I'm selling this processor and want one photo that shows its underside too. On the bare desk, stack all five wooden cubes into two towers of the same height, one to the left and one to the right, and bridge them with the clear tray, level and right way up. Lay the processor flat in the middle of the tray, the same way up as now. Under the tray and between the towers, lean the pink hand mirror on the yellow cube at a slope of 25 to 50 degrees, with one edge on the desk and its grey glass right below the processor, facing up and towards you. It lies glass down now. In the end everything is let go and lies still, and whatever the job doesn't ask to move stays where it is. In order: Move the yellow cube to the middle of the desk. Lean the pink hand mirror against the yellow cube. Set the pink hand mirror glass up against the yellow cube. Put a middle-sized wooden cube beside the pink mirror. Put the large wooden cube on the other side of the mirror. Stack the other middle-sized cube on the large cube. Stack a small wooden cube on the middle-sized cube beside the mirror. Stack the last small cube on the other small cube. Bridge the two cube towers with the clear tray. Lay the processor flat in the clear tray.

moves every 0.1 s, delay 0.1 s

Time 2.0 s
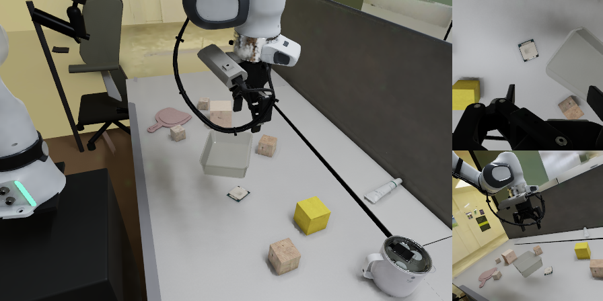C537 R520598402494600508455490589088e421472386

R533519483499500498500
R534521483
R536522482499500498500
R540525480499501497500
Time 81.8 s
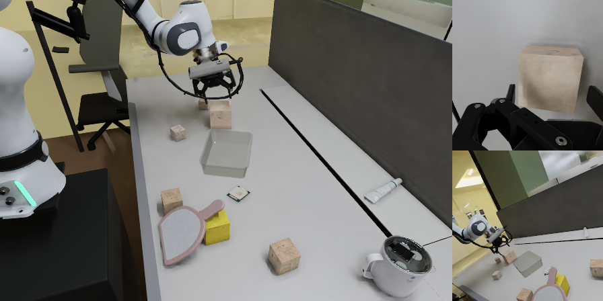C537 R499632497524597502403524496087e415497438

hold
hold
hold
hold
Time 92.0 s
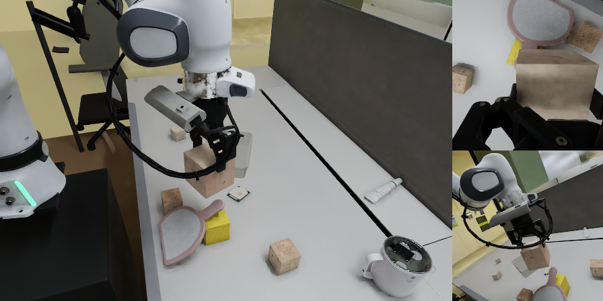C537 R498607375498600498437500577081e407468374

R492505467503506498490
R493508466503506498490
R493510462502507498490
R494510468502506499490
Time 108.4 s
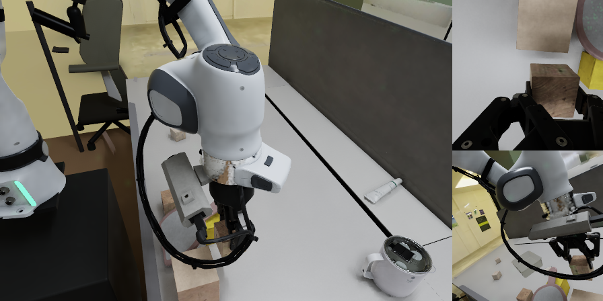C537 R509621339499600500463500593051e434479384

R460492503501503499490
R465497504501503499490
R467501503
R470502502
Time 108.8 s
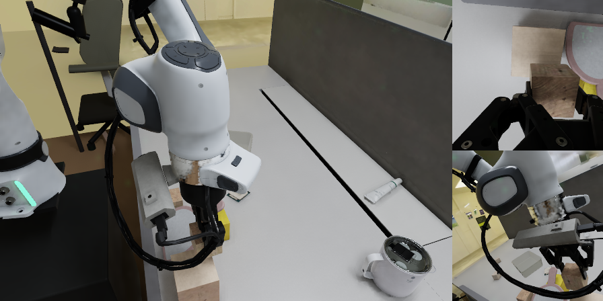C537 R498620337499600500465500594051e426475381

R477500502
R486502503
R492504504
R496506504
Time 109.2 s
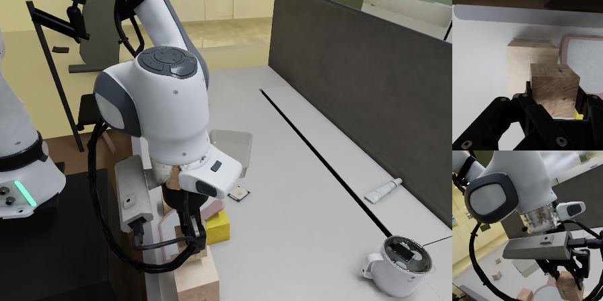C537 R492622337499600500466500594051e424473379

R498508503
R499510502
R498512499
R498511498
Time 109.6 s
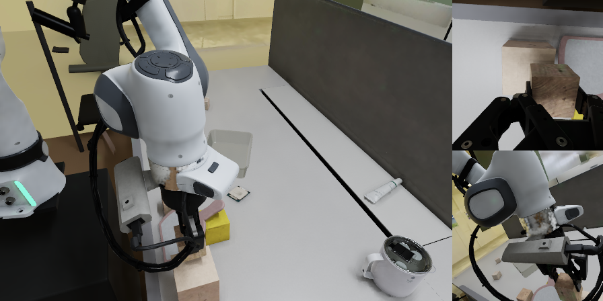C537 R492623338500600501466499594051e425474380

R499509498
R500506498
R501503498
R501502498
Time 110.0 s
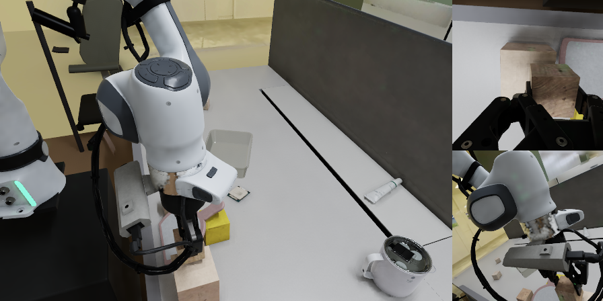C537 R491626338500600501466499594051e427475380

R501501498
R501501499
hold
hold
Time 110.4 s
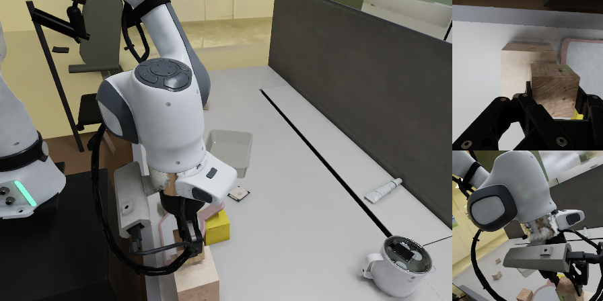C537 R491626338500600500466500594051e427475380

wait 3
R501502498
R502504496
R502507494
R502508493
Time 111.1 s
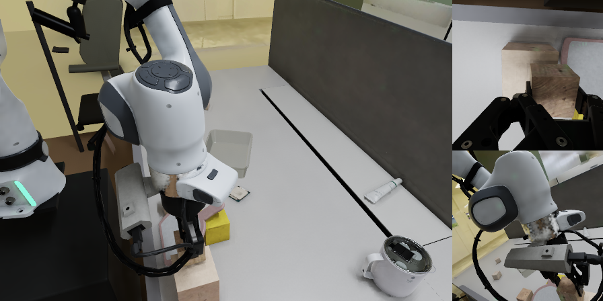C537 R492627337500600500466500594051e428475380

R501506494
R501504496
R501502498
hold
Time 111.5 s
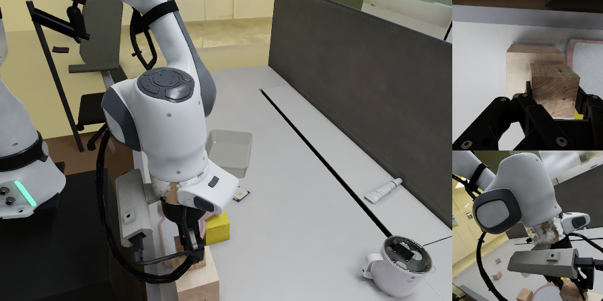C537 R492628336500600500466500594051e430477380

hold
hold
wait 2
R500499500500501500529
R500499501500501500529
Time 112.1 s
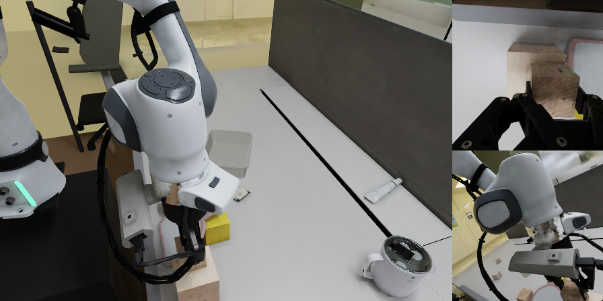C537 R492628336500600500466500594051e431477381

R500500501500501500530
R500500501500501500522
R499500501500501500513
hold
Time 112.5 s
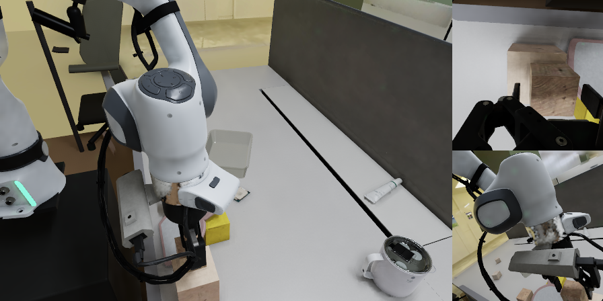C537 R492628336500600500466500594078e431477381

hold
hold
hold
hold
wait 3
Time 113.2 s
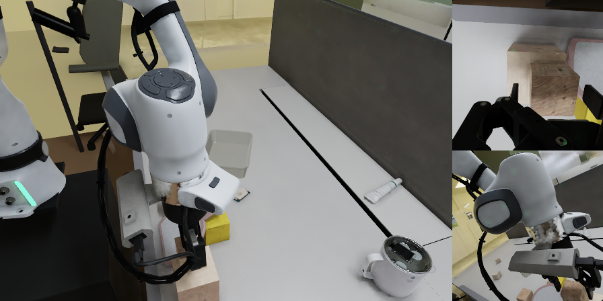C537 R492628336500600500467500594080e431477381

R499484501
R499468501
R499469502
R497477506503499500500
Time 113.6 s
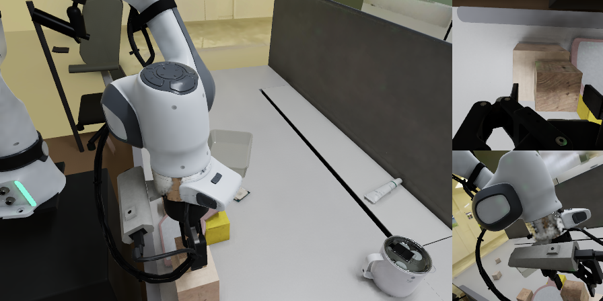C537 R493625334500600497467503594080e429476381

R494487508504499500500
R492494505503499502500
R492497504502499502500
R493498503502499502500
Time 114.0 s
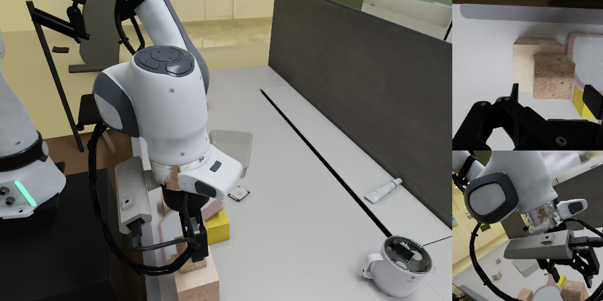C537 R494621335502600499468502595080e424473379

R495497503
R497497502
R499498501
hold
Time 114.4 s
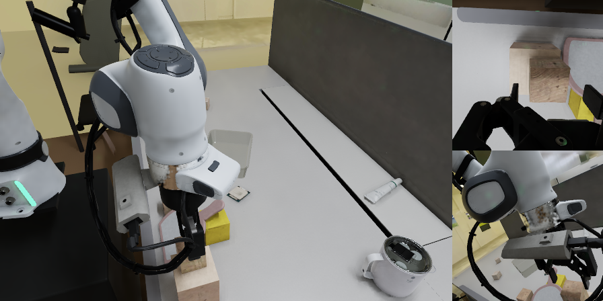C537 R492621336500600500467500594080e423473379

hold
hold
R500487516
R500473533500502500500
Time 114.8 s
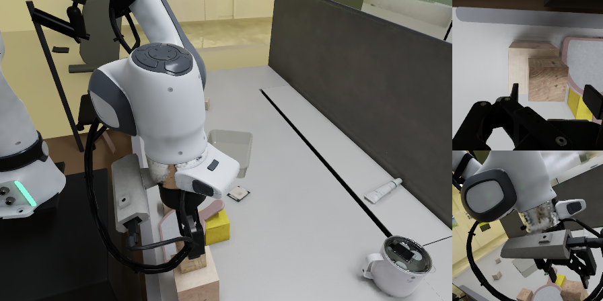C537 R492620336499600500467500594080e421472378

R500473547501503499500
R500478557503504498500
R497486557504505498500
R497492542503504498500
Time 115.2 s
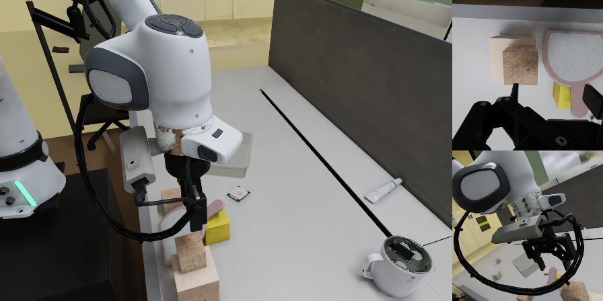C537 R492614348498600499468501595080e412469374

R498495540501504499500
R499497540500504499500
R500498545500504499500
R500499537500503499500
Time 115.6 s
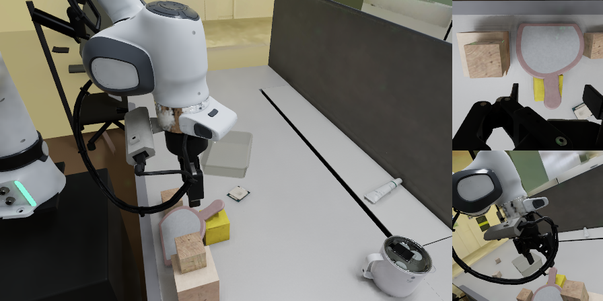C537 R490613361499600500472500596080e406468371

R501500538500503499500
R501501539500504499500
R502502544500504499500
R502502536500503499500
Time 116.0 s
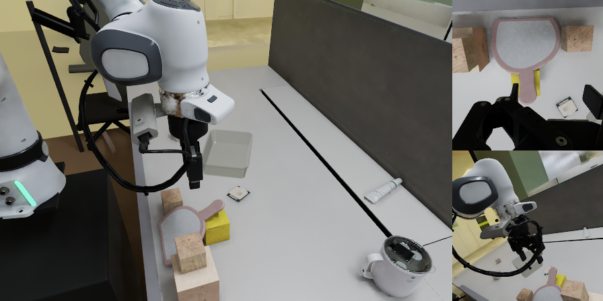C537 R489612373498600501475499597080e404468372

R502503537499503499500
R502504539500504498500
R503505544500504498500
R503506537500504498500
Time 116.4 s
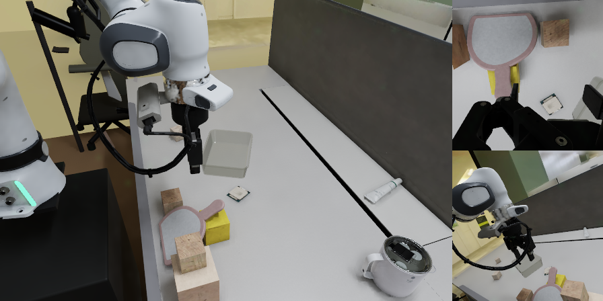C537 R488613385498600500477499597080e404468374

R503507538500504499500
R503509540500505499500
R504510544500505499500
R505511537499504499500
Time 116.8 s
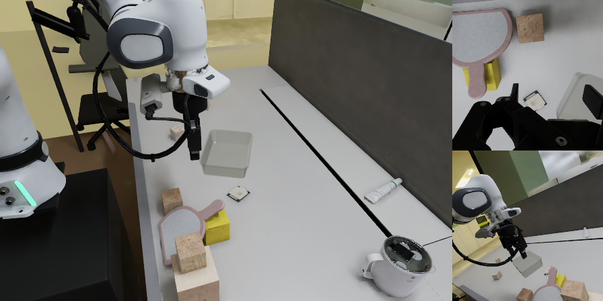C537 R487613397499600501480499598080e405468377

R506512538499504499500
R507512539499505499500
R508512545499505499500
R509511537499504499500
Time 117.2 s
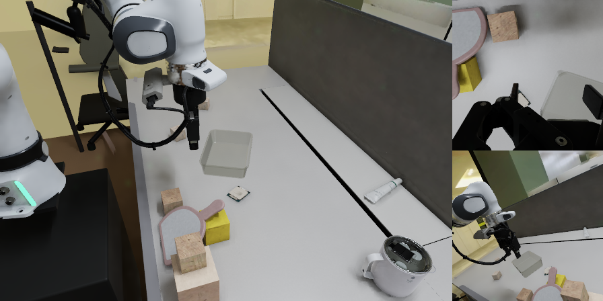C537 R486614409499600502483498599080e407468381

R509512539499504499500
R509513541499505500500
R509514546499505500500
R509514539499504500500
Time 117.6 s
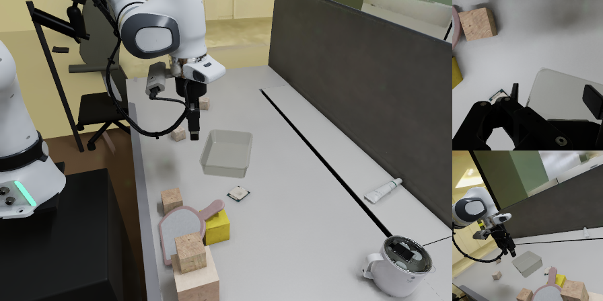C537 R485615421499600502486498599080e409469387

R508515541498504500500
R507516542499504500500
R507516548499505500500
R506516540499504500500
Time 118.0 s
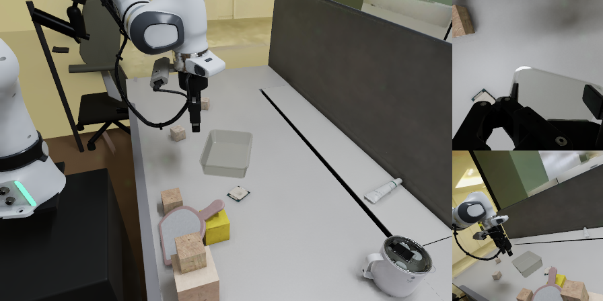C537 R485617432499600501489499599080e411470393

R506517542499504500500
R506517544499505500500
R505518549500505500500
R505517542500504501500
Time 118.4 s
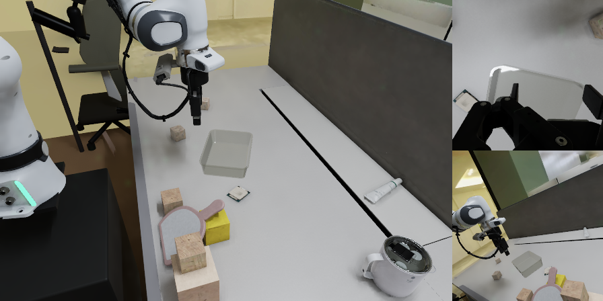C537 R485618444500600501492499600080e413472400

R504518543499504501500
R504519544499505501500
R503519549499505501500
R502518542499504502500
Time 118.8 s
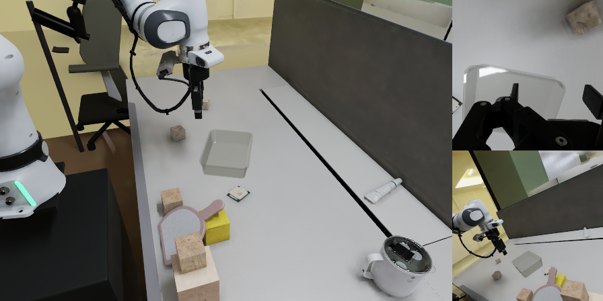C537 R485620456501600501495499600080e414475407

R501519544499504502500
R501520545499504502500
R501521550500505502500
R500520542500504503500
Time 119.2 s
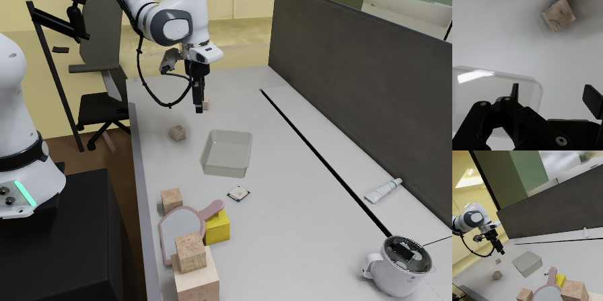C537 R484622468502600501498499600080e415478414

R500521544499504503500
R500522545499504503500
R500522551499505502500
R499521543500504502500
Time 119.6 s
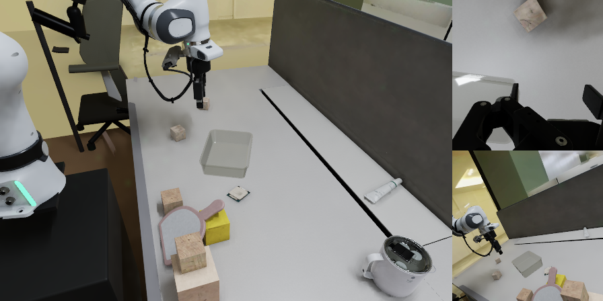C537 R484624479502600501501499600080e416482420

R499523545500504503500
R498524546500505503500
R499525550499505503500
R498523543499504503500
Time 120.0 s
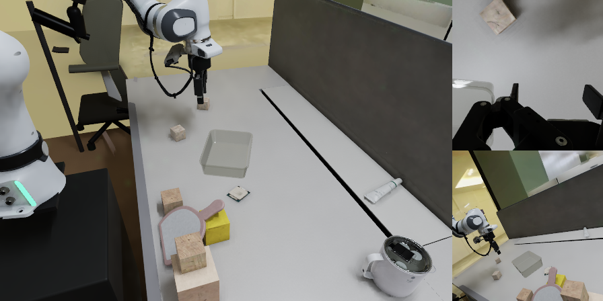C537 R484626491502600501504499600080e417487427

R498525545499504503500
R498526547500504503500
R498527551500505503500e512537529
R497526543500504503500
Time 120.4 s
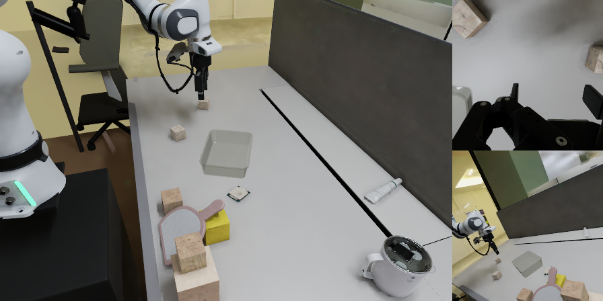C537 R483629503502600500507499600080e417493433

R497528544500504503500
R498528542499504503500
R499528541499503503500
R498527538499503502500
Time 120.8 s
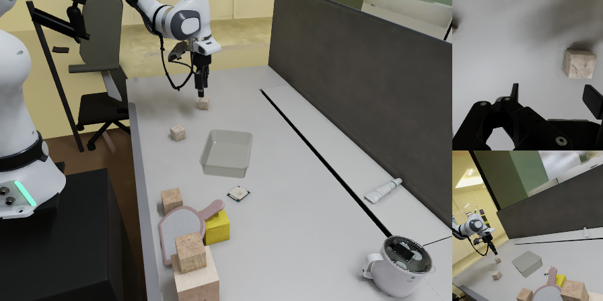C537 R482632515502600501511499599080e418500439

R498526530499502502500
R497527524499502502500
R497528519499502503500
R497527516499502503500
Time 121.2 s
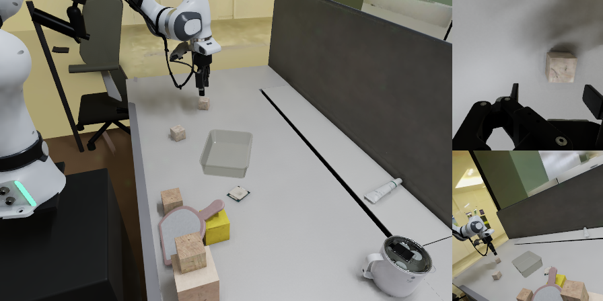C537 R482635523502600501513499599080e419506443

R497526513499501503500
R496525512500501503500
R495524512500501503500
R494524511500502503500
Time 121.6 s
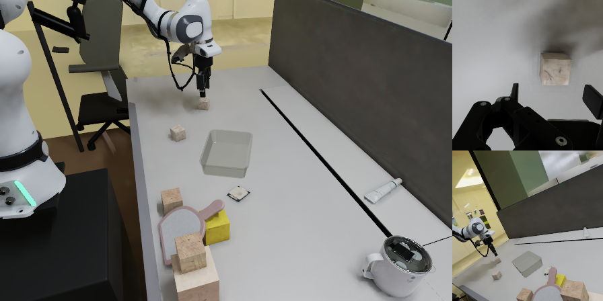C537 R483638525502600500513499599080e420509445

R494524511500502503500
R494522509500501503500
R494519507500501503500
R494517505500501504500
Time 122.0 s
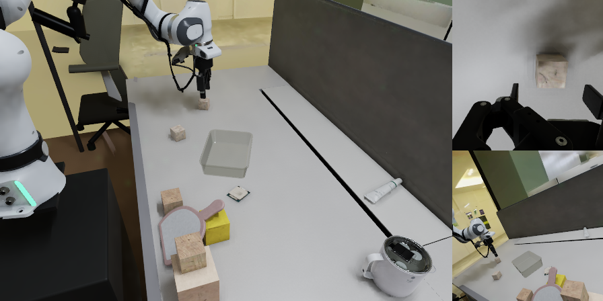C537 R483640527503600501514499599080e420512446

R493516504500501504500
R493516504500501504500
R493516504500501504500
R494515504500501503500
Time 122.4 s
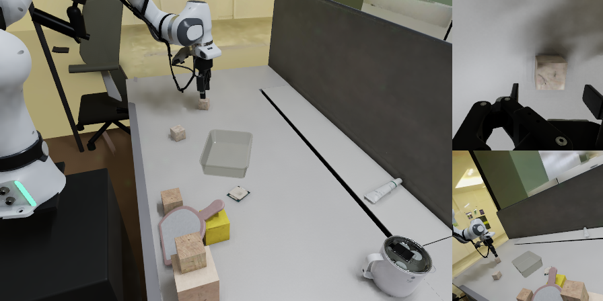C537 R483641528502600500514500599080e420513447

R497510503
R499505502
hold
R500497500
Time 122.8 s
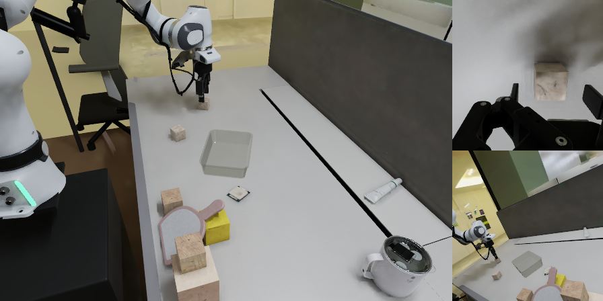C537 R481645528500600500515500599080e421516448

R500497499
R499498499
R499498498
R499499498
R499499498
R499499498
R499499498
R499499498
R499499498
R499499498
R499499498
R499499498
R499499498
R499498499
R499498499
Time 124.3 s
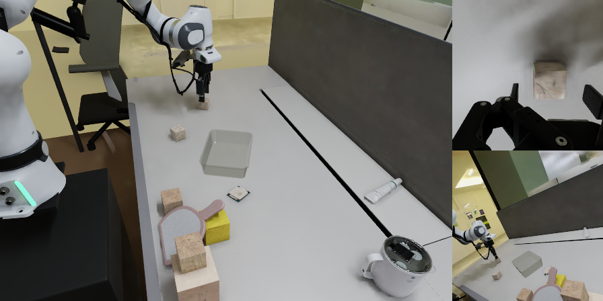C537 R482644529500600500515500599080e421516448

hold
hold
hold
hold
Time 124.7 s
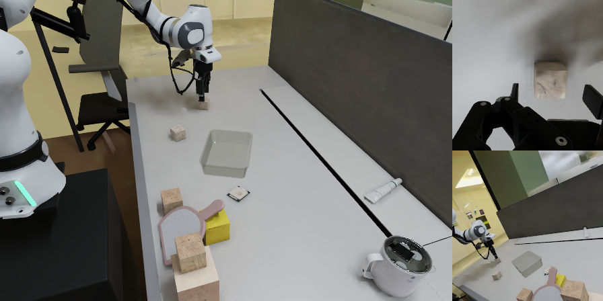C537 R482644528500600500515500599080e421515447

hold
R500506501
R499511501
R499516502
R500520503500499500500
R503517504
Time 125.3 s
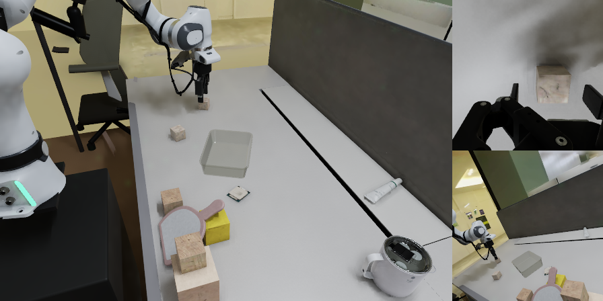C537 R480645528499600499514501599080e421515447

R505514505
R506510507
R507508508
R507507508
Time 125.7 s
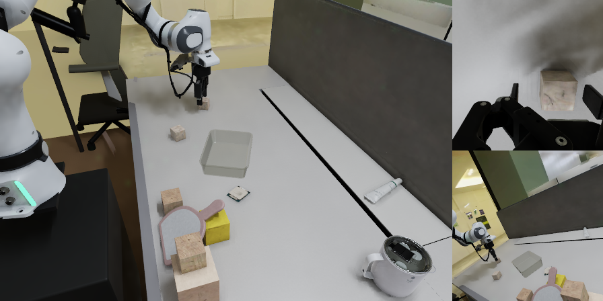C537 R479647527498600498514502599080e421517448

R507507508
R506506506502500499460
R504504504501500499460
R502502502501500500460
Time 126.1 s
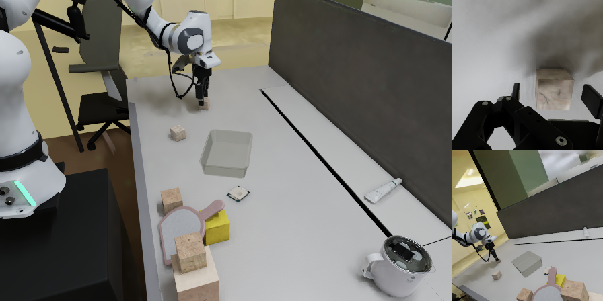C537 R481649528499600500513500599073e422518449

R500499501500500500460
R499498501500500500460
R499498500500500500460
R499499499500500500460
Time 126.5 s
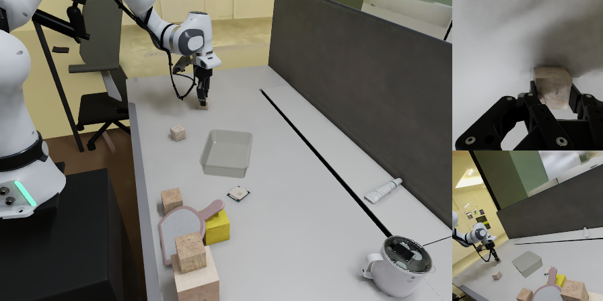C537 R481649529500600500513500599041e422519449

R499499499500500500460
R499499498500500500460
R499499498
R499499498
R499499498
R499499498
R499484496
R499469493
R497465478500498500490
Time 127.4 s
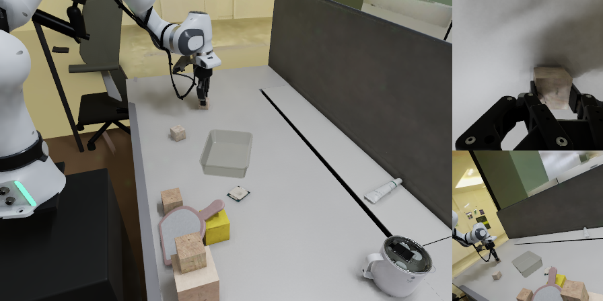C537 R481649529500600501513499599041e422518448

R496466462499497500490
R494472449498496500490
R494480453498497500490
R493484451499496500490
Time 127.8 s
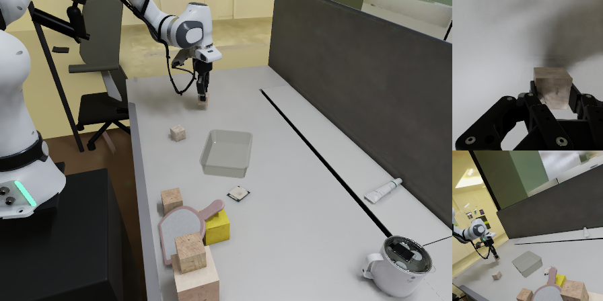C537 R482641523499600501511499599041e421510444

R493485450499496500490
R493485446499495500490
R493486454499496500490
R493485453499496499490
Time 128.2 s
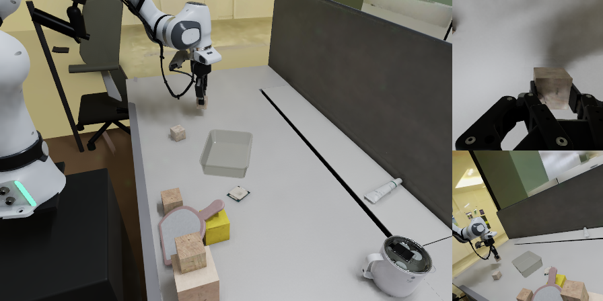C537 R481639510499600501507499600041e420501439

R493485452500496499490
R493486448500495499490
R494487456499496499490
R494487454499496499490
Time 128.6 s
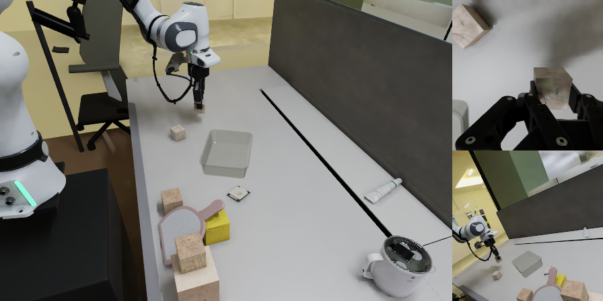C537 R480637498499600501503499600041e420494433

R494486453500495499490
R495486449500495499490
R496487456500496499490
R496487456499495499490
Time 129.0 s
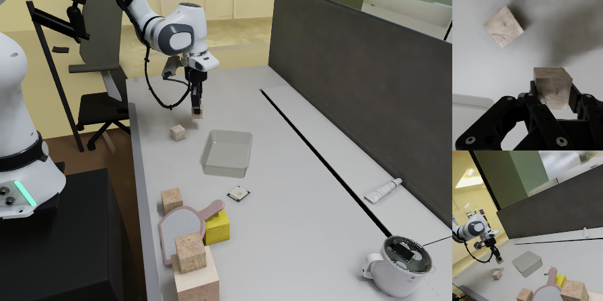C537 R479635485499600501500499600041e419489427

R495487455499495499490
R495488450499494499490
R496489458500495499490
R497488456500495499490
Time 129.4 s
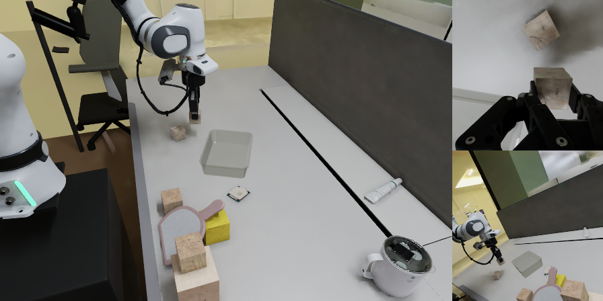C537 R479634473498600500495500600041e419484421

R496488455500495499490
R496488451500495499490
R497489459500496498490
R497488458500496498490
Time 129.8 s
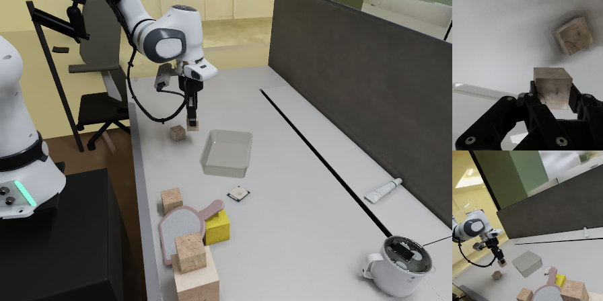C537 R478632461498600501492499600041e418480415

R496488457500495499490
R496489452500494499490
R497490460500495499490
R497490459500495499490
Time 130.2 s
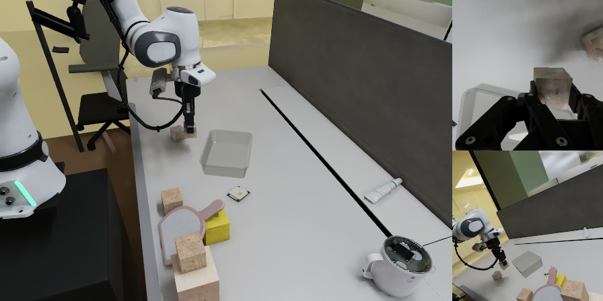C537 R478631450498600500488499599041e418477410

R497490458500495499490
R497490453500495499490
R498490461500496498490
R497490460500495498490
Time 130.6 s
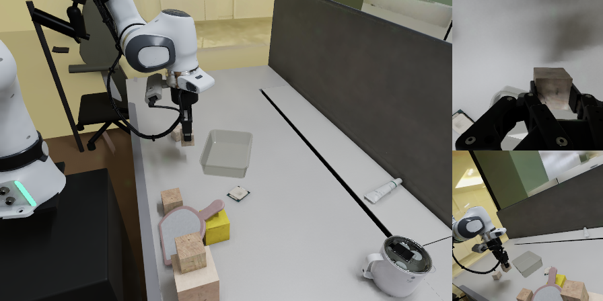C537 R477630436498600500484500599041e417474403

R497490459500495499490
R496491454500494499490
R498492462501496499490
R498492460501496499490
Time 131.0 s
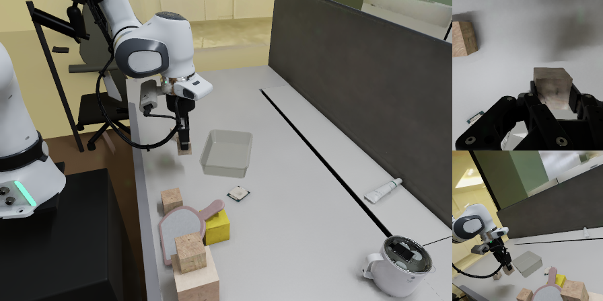C537 R476629424498600500480500598041e415472397

R498492459501495499490
R498493455501495498490
R499493463501495498490
R498494462500495498490
